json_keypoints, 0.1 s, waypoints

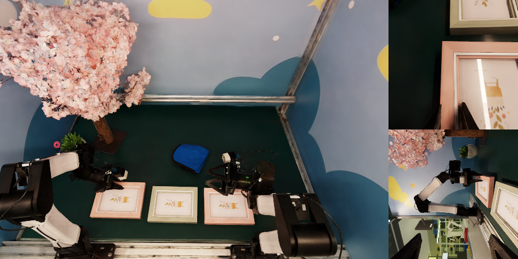R 218 -133 177, 12 99 0, -2 0 -100, 84. L 253 232 38, 4 -64 -76, -100 0 -5, 25. Camera -130 -75 868, 64 0 -77, 1 -100 0
{"right": {"points": [204.2, -252.0, 176.6, 219.4, -133.0, 228.4, 217.3, -132.6, 124.9]}, "left": {"points": [248.3, 309.2, 129.5, 230.8, 231.9, 36.7, 275.4, 231.8, 39.1]}}

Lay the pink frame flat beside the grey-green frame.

{"right": {"points": [204.7, -252.7, 176.3, 220.3, -133.8, 228.0, 218.0, -133.5, 124.6]}, "left": {"points": [241.4, 307.4, 124.9, 230.2, 227.1, 35.8, 250.2, 227.0, 35.7]}}
